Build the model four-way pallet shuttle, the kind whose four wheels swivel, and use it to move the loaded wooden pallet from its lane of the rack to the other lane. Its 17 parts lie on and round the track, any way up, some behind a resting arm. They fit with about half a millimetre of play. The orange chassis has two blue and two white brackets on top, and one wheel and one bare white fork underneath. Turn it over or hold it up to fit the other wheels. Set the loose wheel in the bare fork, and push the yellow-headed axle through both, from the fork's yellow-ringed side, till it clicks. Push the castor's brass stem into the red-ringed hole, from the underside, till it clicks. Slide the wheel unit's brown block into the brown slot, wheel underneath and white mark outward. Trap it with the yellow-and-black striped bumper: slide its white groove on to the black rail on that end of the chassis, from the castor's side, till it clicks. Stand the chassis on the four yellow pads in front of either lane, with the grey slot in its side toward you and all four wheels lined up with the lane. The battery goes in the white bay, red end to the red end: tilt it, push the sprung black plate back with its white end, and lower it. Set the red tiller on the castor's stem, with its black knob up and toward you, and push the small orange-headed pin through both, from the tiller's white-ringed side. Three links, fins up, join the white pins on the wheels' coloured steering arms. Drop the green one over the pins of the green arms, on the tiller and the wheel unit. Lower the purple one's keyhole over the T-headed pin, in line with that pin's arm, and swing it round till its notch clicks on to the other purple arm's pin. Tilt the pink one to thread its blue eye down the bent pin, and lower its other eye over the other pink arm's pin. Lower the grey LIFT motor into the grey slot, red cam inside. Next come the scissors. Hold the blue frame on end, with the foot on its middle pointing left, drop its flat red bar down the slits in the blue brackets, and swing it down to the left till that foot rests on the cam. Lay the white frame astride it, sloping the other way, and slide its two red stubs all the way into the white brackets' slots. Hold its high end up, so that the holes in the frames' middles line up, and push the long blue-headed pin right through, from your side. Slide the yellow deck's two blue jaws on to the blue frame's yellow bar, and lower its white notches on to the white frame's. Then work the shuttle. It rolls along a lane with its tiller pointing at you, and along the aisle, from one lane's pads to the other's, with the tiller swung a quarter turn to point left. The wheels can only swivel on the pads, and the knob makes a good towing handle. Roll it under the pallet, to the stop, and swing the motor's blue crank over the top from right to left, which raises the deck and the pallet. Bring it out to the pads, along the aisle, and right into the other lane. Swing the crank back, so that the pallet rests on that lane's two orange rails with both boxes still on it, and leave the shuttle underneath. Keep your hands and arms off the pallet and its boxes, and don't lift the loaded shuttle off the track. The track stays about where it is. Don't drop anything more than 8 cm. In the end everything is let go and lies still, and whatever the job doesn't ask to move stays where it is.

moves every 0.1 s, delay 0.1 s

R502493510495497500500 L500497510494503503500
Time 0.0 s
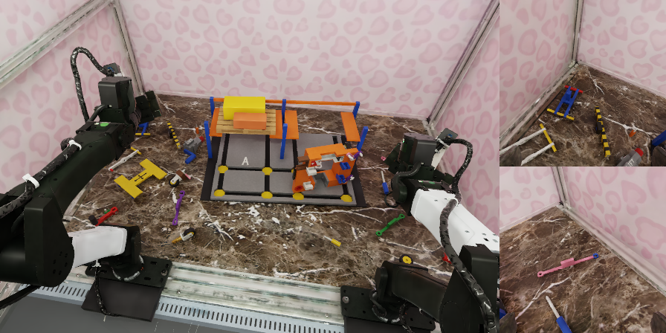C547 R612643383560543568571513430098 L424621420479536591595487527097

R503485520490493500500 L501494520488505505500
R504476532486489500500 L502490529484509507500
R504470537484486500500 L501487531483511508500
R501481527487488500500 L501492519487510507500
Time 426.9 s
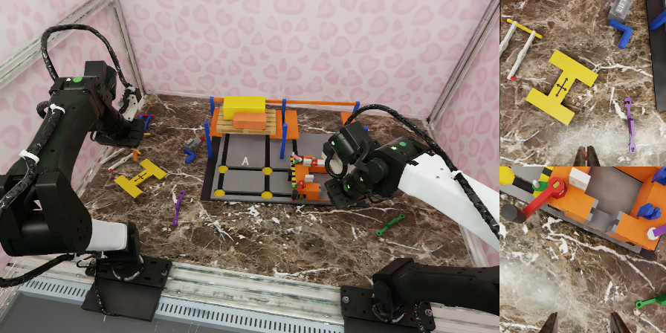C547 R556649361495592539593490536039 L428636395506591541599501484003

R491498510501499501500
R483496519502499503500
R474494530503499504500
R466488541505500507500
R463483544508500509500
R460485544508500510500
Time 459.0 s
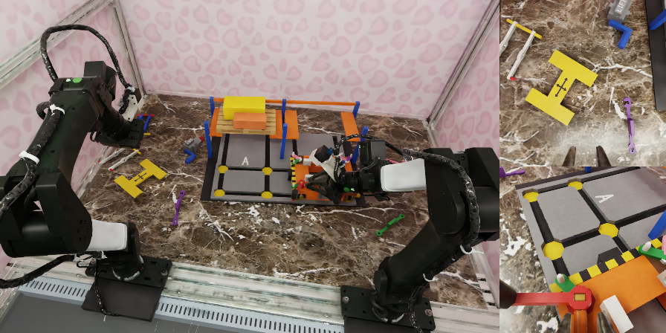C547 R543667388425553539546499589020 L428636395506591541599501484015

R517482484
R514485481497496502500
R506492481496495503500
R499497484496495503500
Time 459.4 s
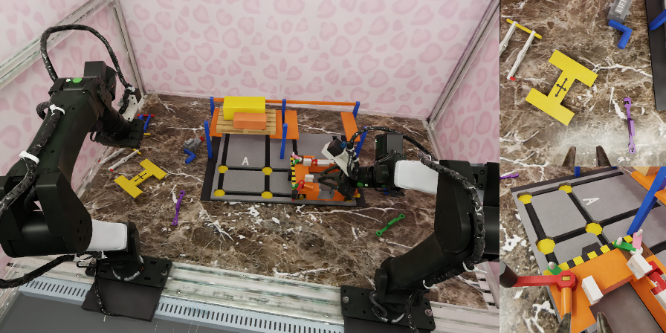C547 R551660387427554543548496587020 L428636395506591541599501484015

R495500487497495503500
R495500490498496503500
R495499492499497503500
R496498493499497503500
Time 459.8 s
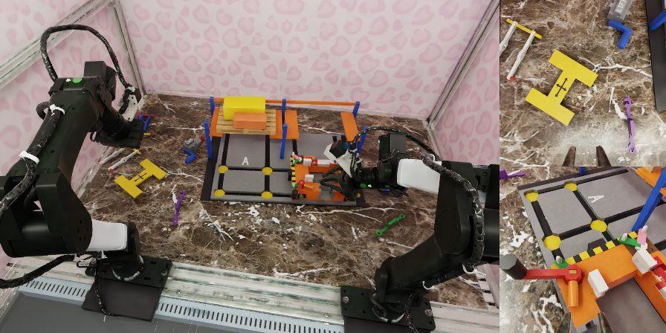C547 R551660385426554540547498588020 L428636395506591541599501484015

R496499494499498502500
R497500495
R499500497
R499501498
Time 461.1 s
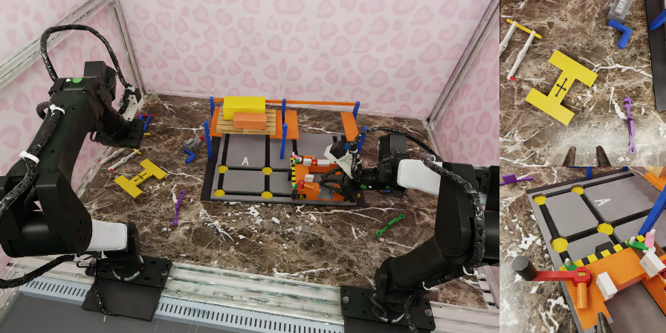C547 R550660384424553538545499589020 L428636395506591541599501484015

hold
hold
hold
R494499504498496493512
R486499506496492487512
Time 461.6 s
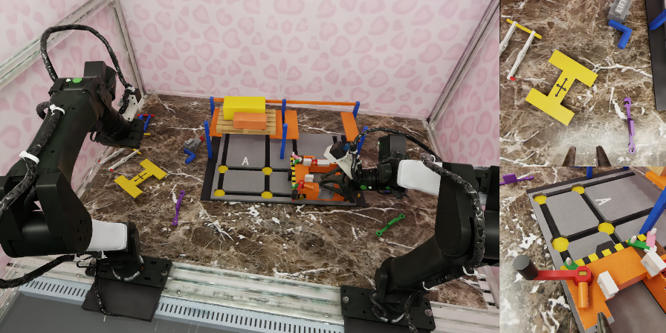C547 R550660383424553538545500589022 L428636395506591541599501484015

R483497509495490481507
R484499508494489478500
R489504502492490476500
R492506498492490474500
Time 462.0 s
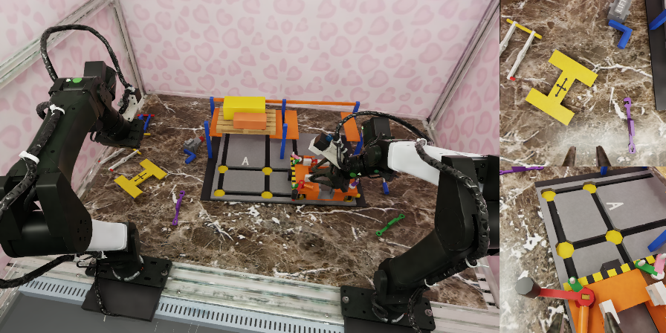C547 R543656386428564529533495594030 L428636395506591541599501484015

R493505494492489474500
R495504492493488474500
R497502491494488474500
R498501489494487474500
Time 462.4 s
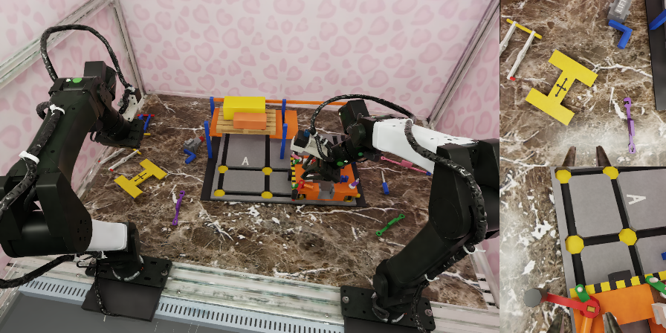C547 R537654386441579517519493598030 L428636395506591541599501484015

R500500487495486473500
R501499486496486473500
R503500485496485474500
R505500485497485474500
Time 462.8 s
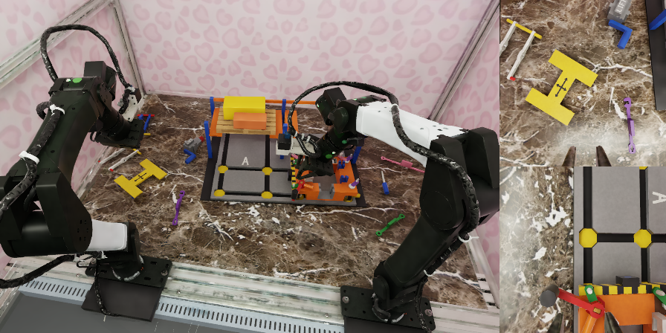C547 R533652383456590508503492600030 L428636395506591541599501484015

R506502486497484474500
R507504486498484474500
R509505490498488480500
R510507492499490481500
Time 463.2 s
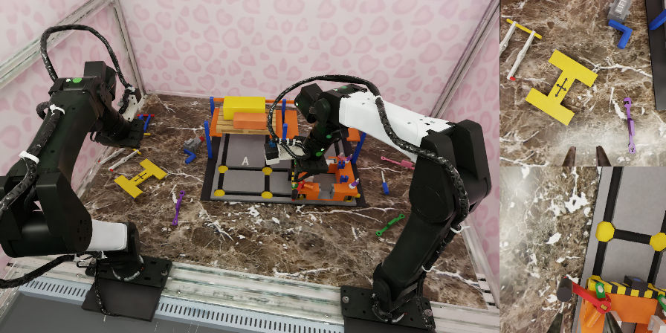C547 R531651379474596502485494599030 L428636395506591541599501484015

R509507494499490482500
R505506495500488482500
R504506494500487482500
R506506494501486481500
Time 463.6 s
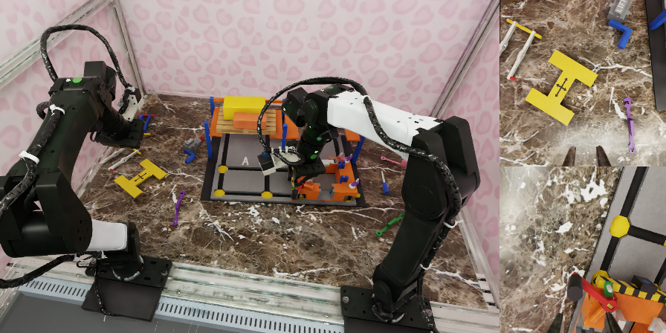C547 R531652377486599500475496597030 L428636395506591541599501484015

R507504497500490484500
R508503499500493488500
R509501501500497491500
R509501501500498493500
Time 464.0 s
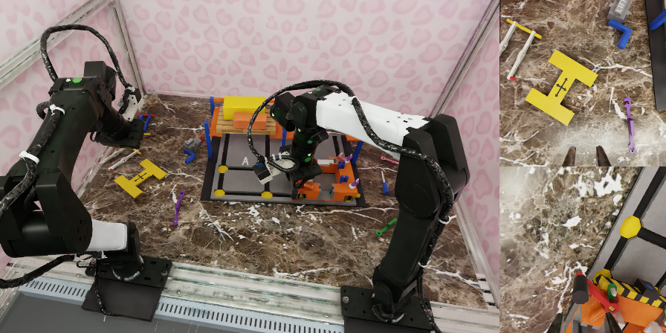C547 R531653376496600500466498594030 L428636395506591541599501484015

R507501501499498494500
R507501500499498494500
R505501500499498495500
R504501500499499497500
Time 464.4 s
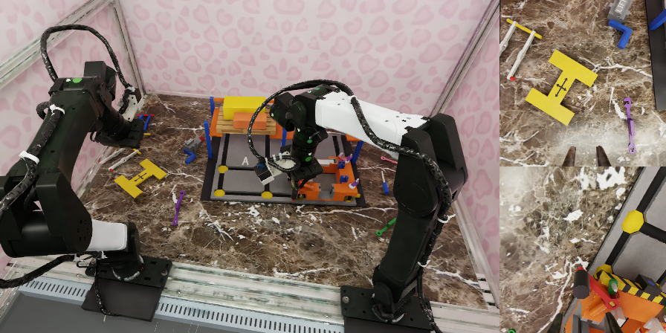C547 R532653376499600500465499594030 L428636395506591541599501484015

hold
hold
hold
hold
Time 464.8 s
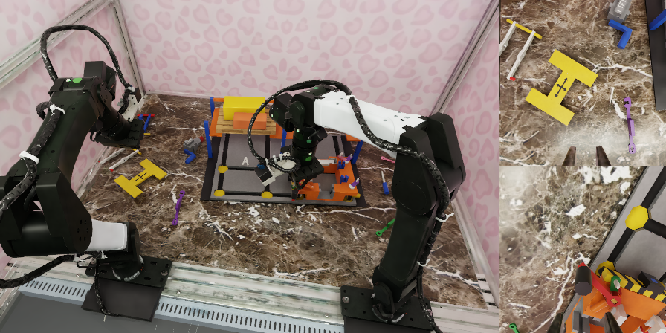C547 R533653376501600500464501593030 L428636395506591541599501484015

hold
R500509501
R501516501
R502518501
R503521500
R501519502
R501518502
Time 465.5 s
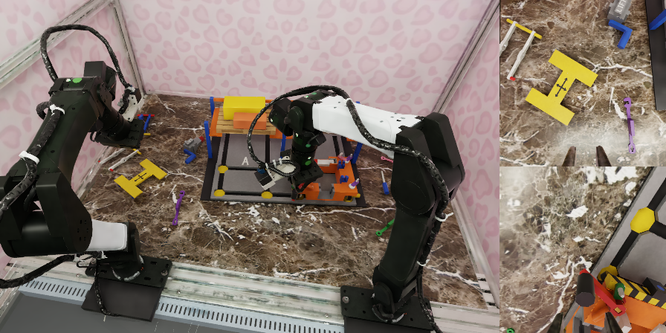C547 R533657376502600499463501593030 L428636395506591541599501484015

R500516502
R501514501
R501513501500502500500
R502514501
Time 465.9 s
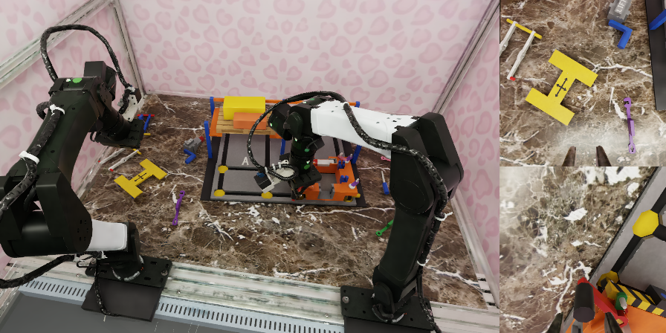C547 R533660376501600500463501593030 L428636395506591541599501484015

R502515500
R503514499
R502510500
R502507501
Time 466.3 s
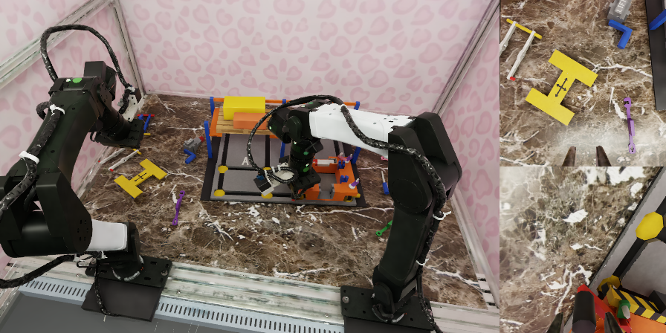C547 R532663376501600499463501593030 L428636395506591541599501484015

R502506500
R503506500
R503506500
R503505499
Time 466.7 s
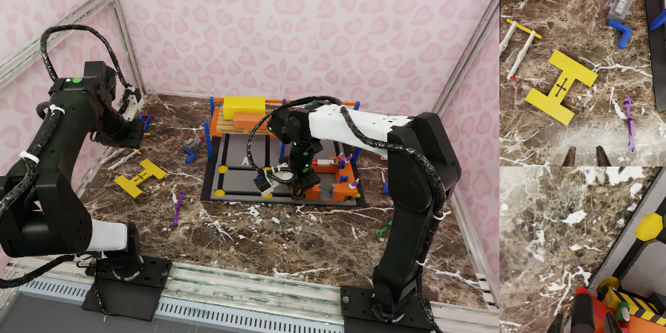C547 R532663376501600500463501593030 L428636395506591541599501484015

R502503499
hold
hold
hold
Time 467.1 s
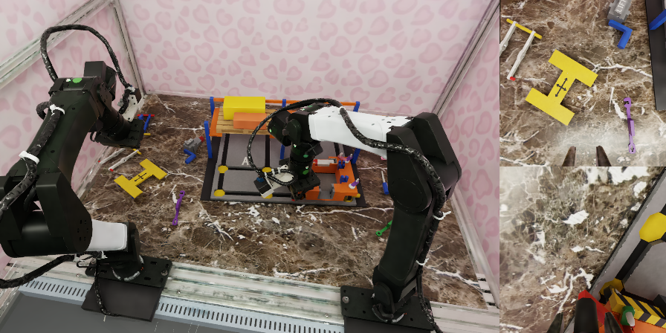C547 R533664376502600499464501593030 L428636395506591541599501484015

hold
R500500500500500500469
R500499500501499500469
R500499500501499500485
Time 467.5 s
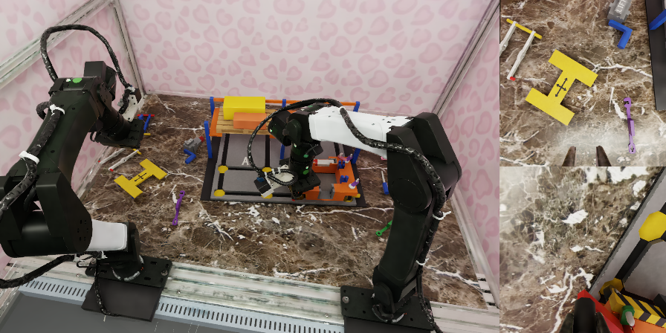C547 R533665376502600499464501593016 L428636395506591541599501484015

R500499500500499500485
R500499500500500500485
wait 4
R503500498
R506499497
R509500496
R512500496
R510500496
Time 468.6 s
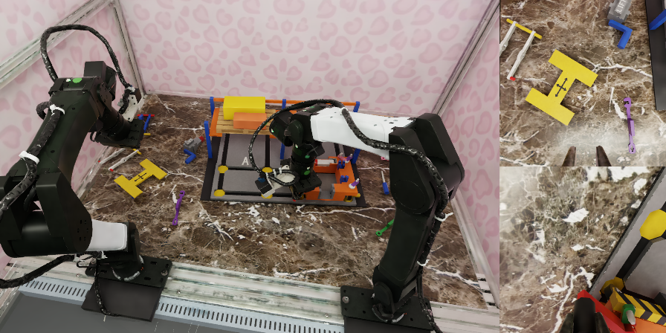C547 R534665376501600500465500594016 L428636395506591541599501484015

R510500497
R510500497
R509500498
R511500498
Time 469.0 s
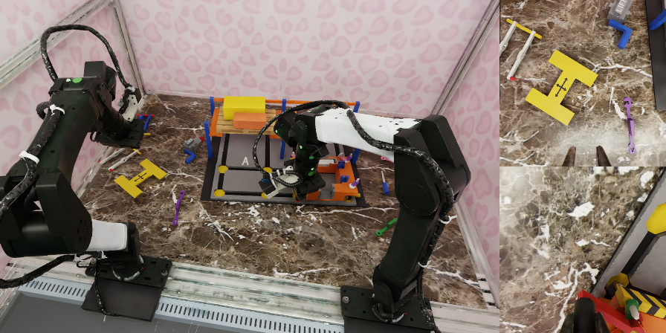C547 R536665375501600500465500594016 L428636395506591541599501484015

R511500498
R511500498
R508500499
R505500499
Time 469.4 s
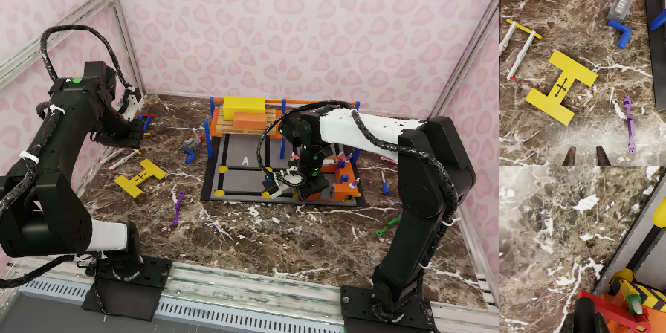C547 R538664375500600499465501594016 L428636395506591541599501484015

R504500499
R504500499
R504500499
R503500499
R503500499
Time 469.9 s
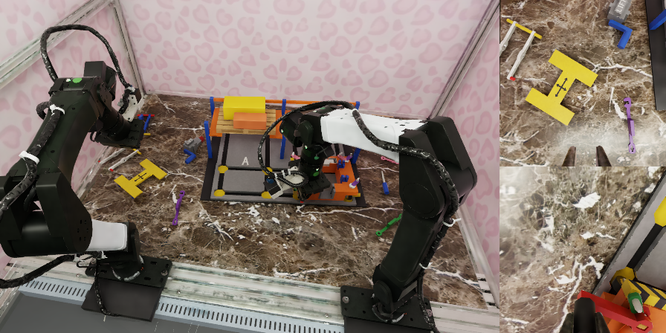C547 R538664375500600499465501594016 L428636395506591541599501484015

R502500499
hold
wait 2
R501500500500500500517
R500500500500500500517
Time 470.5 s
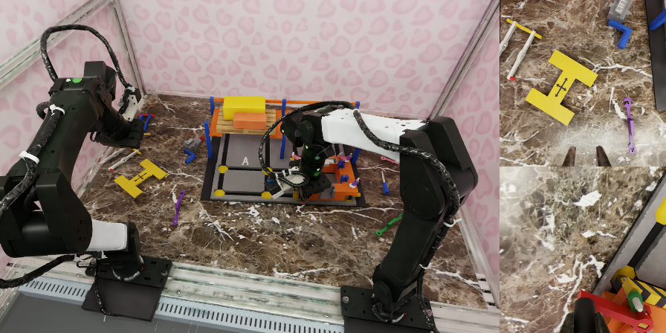C547 R539664375500600499465501594017 L428636395506591541599501484015

R500500500500500500514
R497498500
R496498501
R496498501
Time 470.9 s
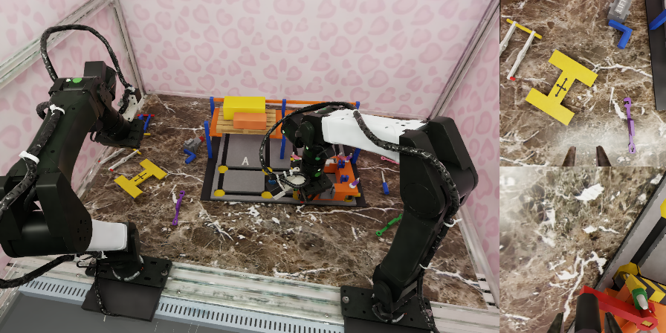C547 R540665375502600500465501594030 L428636395506591541599501484015

R496498501
R496498501
R496491500
R495483500501499502500
R496474501
R497468500
R498475498
R499485496
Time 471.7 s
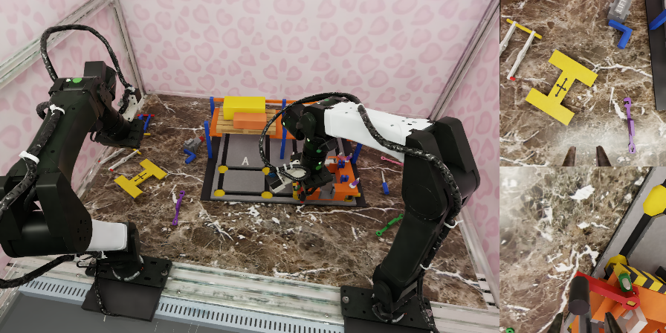C547 R539658376501600502465499594030 L428636395506591541599501484015

R500495495
R499497497
R497497499
R497497500
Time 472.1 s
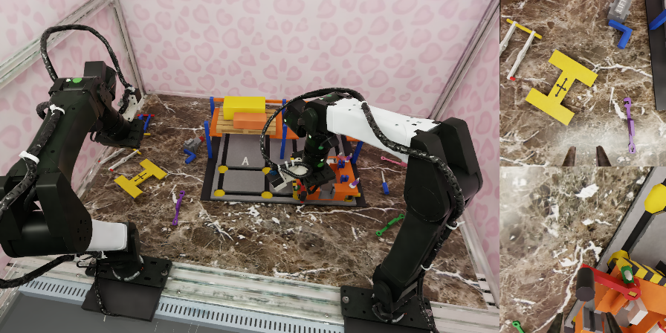C547 R540656375502600500465500594030 L428636395506591541599501484015

R497497500
R497498500
R498499500
hold
hold
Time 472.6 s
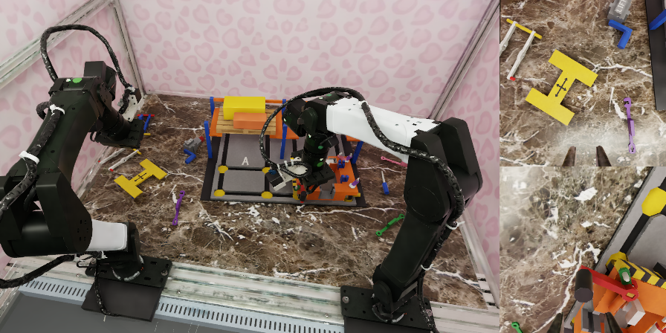C547 R539656375501600500464500593030 L428636395506591541599501484015

hold
hold
R512499504500507500524
R524498508500513500524
R536498510500520500512
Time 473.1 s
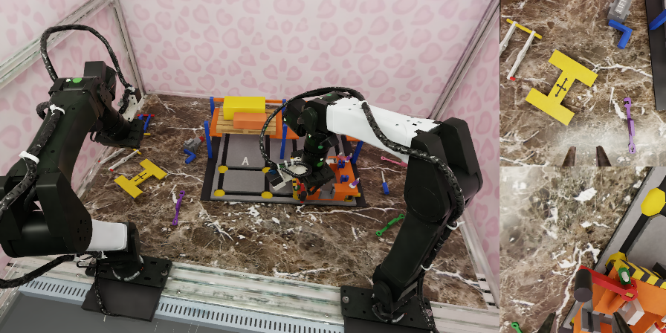C547 R540656375500600501466500594047 L428636395506591541599501484015

R544499510499525499500
R544501505498526499500
R543503501497526499500
R543505497497526499500
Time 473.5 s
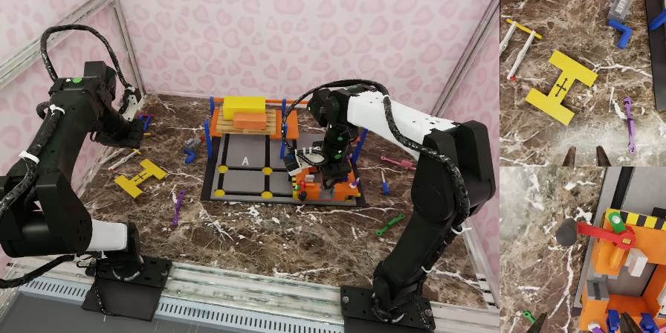C547 R552653380500600502488498599053 L428636395506591541599501484015

R543506495497526499500
R542508492497527499500
R541510492497527500500
R541514490497527500500
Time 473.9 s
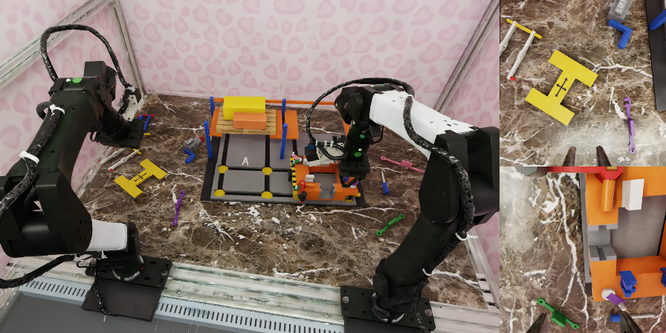C547 R566653380501600502514498599053 L428636395506591541599501484015

R540516490497527500500
R538519490498526500500
R537521491499526500500
R536523490500526500500
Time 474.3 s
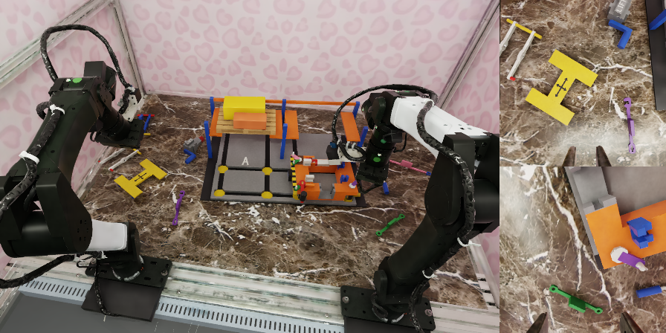C547 R579656376501600498540501592053 L428636395506591541599501484015

R536524489501527500500
R533523488501526500500
R529522488501524500500
R522518491501519500500
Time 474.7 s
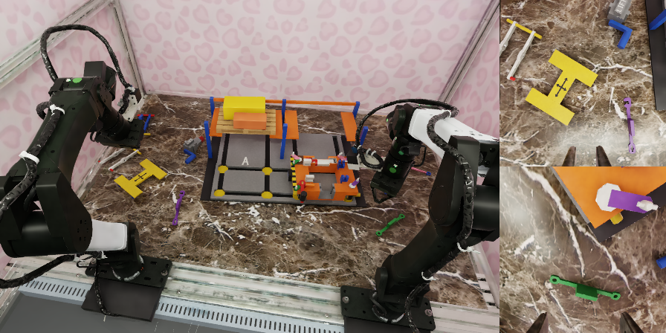C547 R590662372500600498562502578053 L428636395506591541599501484015

R518517492501516500500
R515515493501514500500
R513514492501513500500
R511513493501511500500
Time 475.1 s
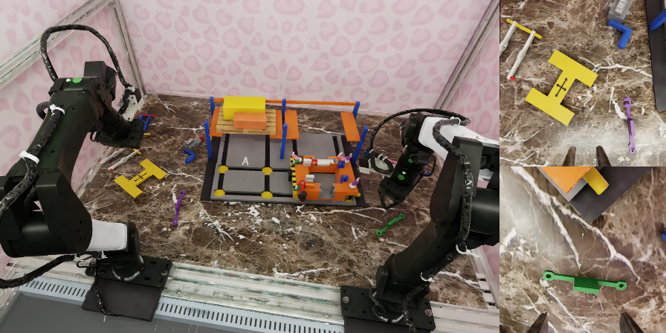C547 R596665369500600498573501568053 L428636395506591541599501484015

R508511494500509500500
R507510495500508500500
R507511494500508500500
R508512492499508500500
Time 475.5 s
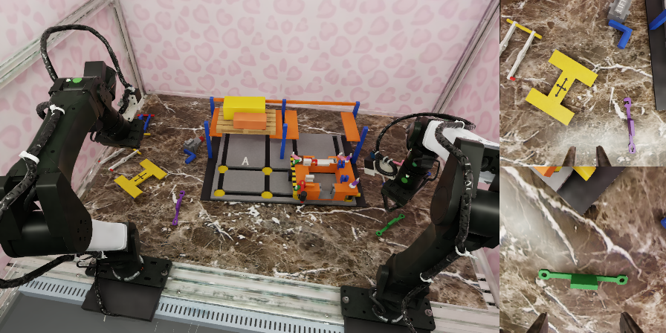C547 R598666368500600499578501563053 L428636395506591541599501484015

R508512492499508500500
R506510494500507500500
R504509496500505500500
R503508496500504500500
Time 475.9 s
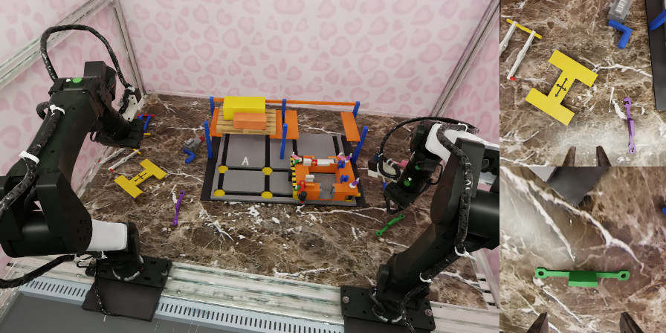C547 R600668367500600499580501559053 L428636395506591541599501484015

R502507497500503500500
R502507496499503500500
R502507496499503500500
R502506497499503500500
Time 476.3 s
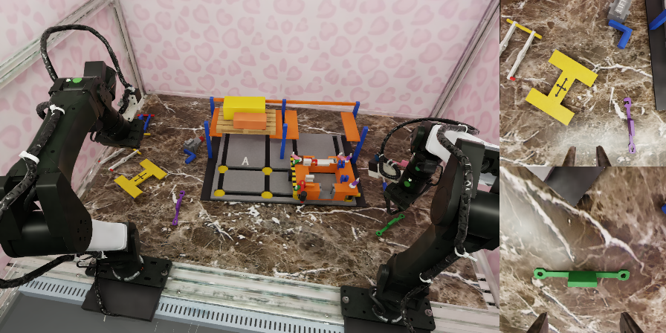C547 R600668366500600499581500558053 L428636395506591541599501484015

R501504499
R501502500
hold
R500502499
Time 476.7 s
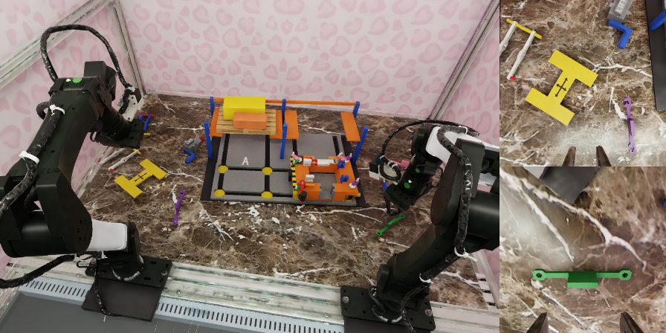C547 R600669366500600499582500557053 L428636395506591541599501484015

R500502499
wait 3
R500511500
R499520501
R499519501
R500518503501499498500
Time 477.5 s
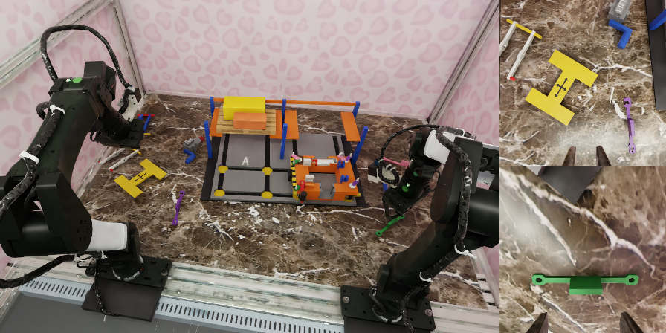C547 R600673365499600497583502556053 L428636395506591541599501484015

R502514505502499498500
R502515504
R502511504
R502509504
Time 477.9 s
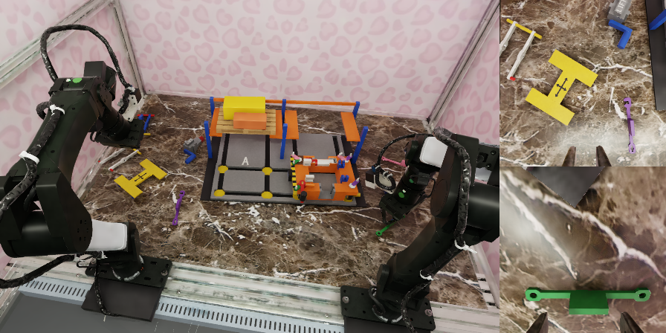C547 R600678365499600497583502556053 L428636395506591541599501484015

R502508504
R502509503
R502507502
R502507502
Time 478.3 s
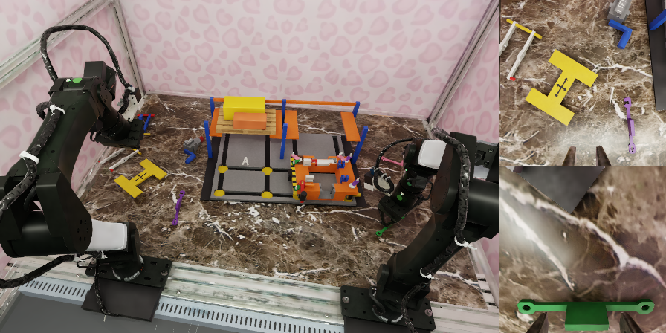C547 R600681365500600498583501556053 L428636395506591541599501484015

R502507502
R501506501
R501503500
hold
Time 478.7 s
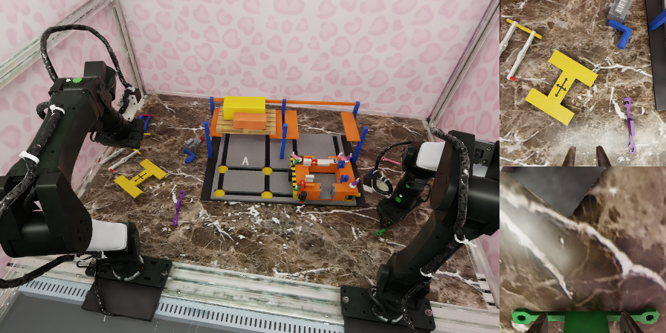C547 R600683366500600498583501556053 L428636395506591541599501484015

hold
hold
R501500500500500499460
R501500500500500499460
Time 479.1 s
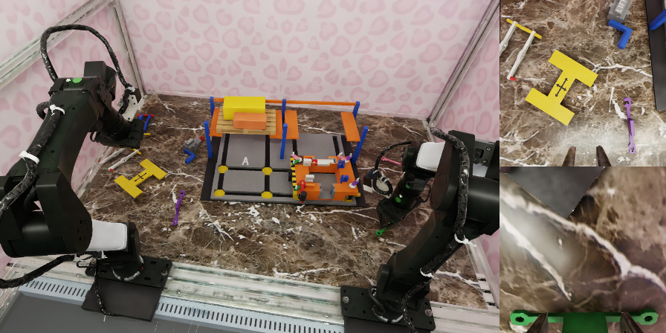C547 R600683366500600498583501556044 L428636395506591541599501484015

R501500500500500499465
R500500500500500499470
R500500500500500499470
R500500500500500500470
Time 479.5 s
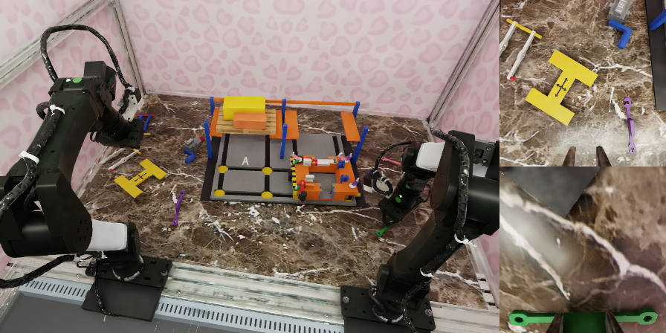C547 R600683366501600498583500556031 L428636395506591541599501484015

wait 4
R499488500
R499476501
R494467507502496499490
R490460516504492499490
R484461521506489499490
R481464520505488500490
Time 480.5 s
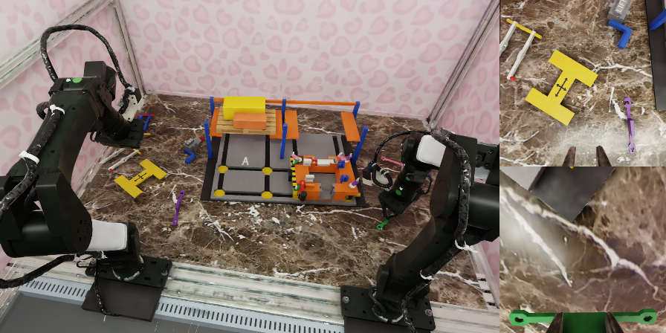C547 R598676369502600501580498560031 L428636395506591541599501484015

R479466517505487500490
R478465517506486500490
R476464517507486500490
R475463517507486500490
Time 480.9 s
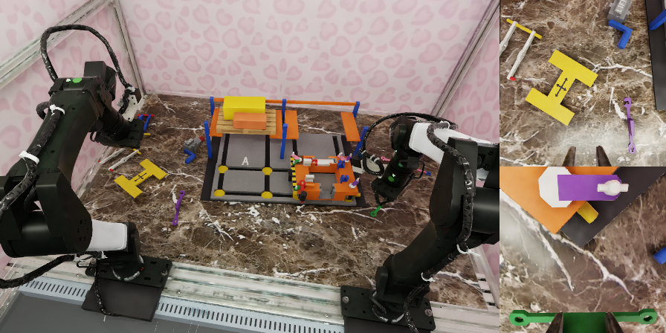C547 R592668375503600506572494570031 L428636395506591541599501484015

R474463515507486500490
R474463513507486501490
R474463511507486501490
R473462509508486501490
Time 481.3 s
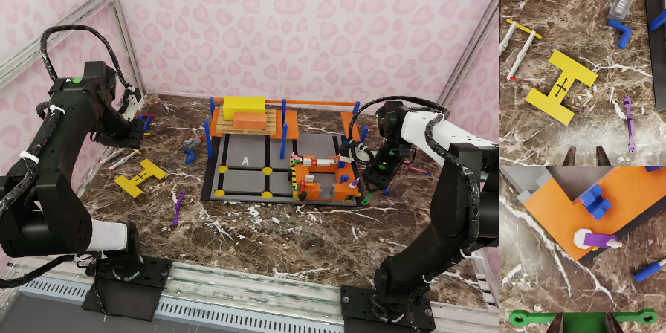C547 R584659379502599512561489578031 L428636395506591541599501484015

R471464510507485501490
R469467511506485502490
R468475516502485502490
R467484519499486501490
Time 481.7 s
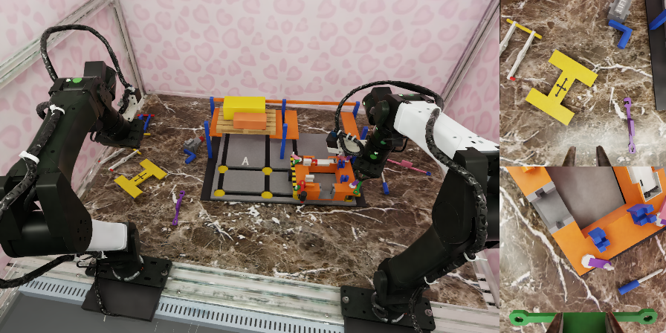C547 R575651383500598518549484586031 L428636395506591541599501484015

R466494521495486501490
R465499519494486501490
R465498517495486501490
R464497516496486501490
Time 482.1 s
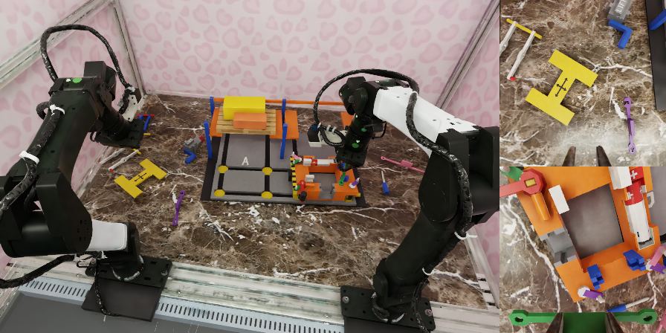C547 R564650389499599513536488592031 L428636395506591541599501484015

R463498514496487501490
R463501513495487501490
R463503510495487501490
R463504508494487501490
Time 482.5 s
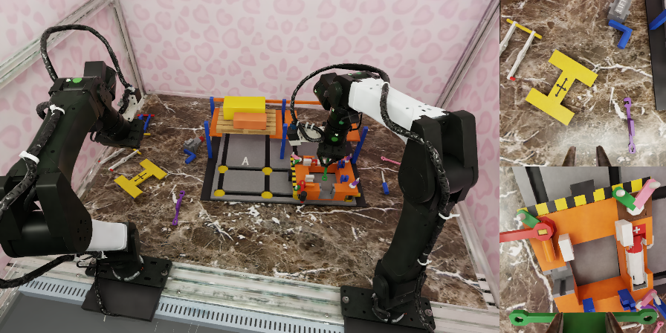C547 R552652395498600509524492597031 L428636395506591541599501484015

R464504506495487501490
R466504504495488501490
R474502501496491501490
R478502500496493501490
